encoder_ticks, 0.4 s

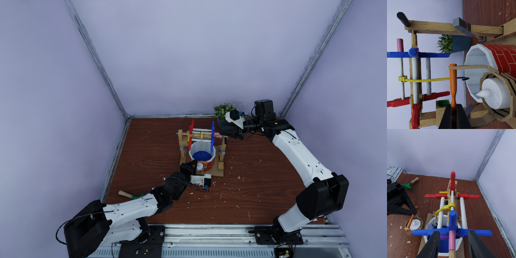R joints 15 94 91 -35 -60 -45, 357 -57 337, 16 93 -33, 98 -9 20, 38. L joints -53 68 23 31 -24 81, 268 62 193, 86 -46 -20, -21 3 -98, 8. Camera -104 50 895, 64 3 -77, 1 -100 -3
2218,3118,3085,1652,1370,1532,38,1441,2818,2312,2405,1774,2968,8

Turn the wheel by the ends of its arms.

2259,3126,3074,1716,1413,1582,38,1441,2818,2312,2405,1774,2968,0
